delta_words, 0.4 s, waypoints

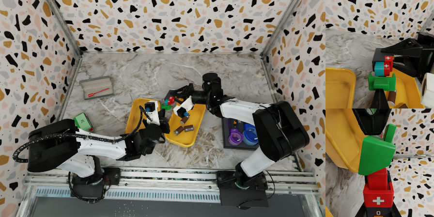R 35 688 463, -88 35 32, -26 -92 29, 27. L -12 678 378, 34 20 92, 91 -31 -27, 0. Camera 842, -2 87 50, 100 2 0

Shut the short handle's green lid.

R left 4 up 3 near 6 ccw 2 tipleft 1 close 13 L right 4 up 5 away 2 tipright 1
